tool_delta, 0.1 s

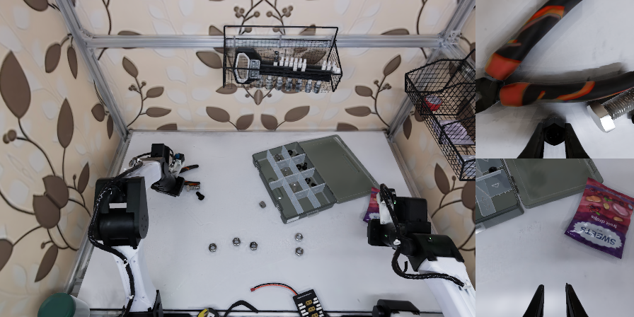R 384 755 353, 4 82 57, 100 0 -7, 20. L -238 866 559, 9 95 29, 96 0 -30, 20. Camera 881, -1 78 63, 100 1 0

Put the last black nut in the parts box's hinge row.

R500500500500500500499 L513508460499501503480
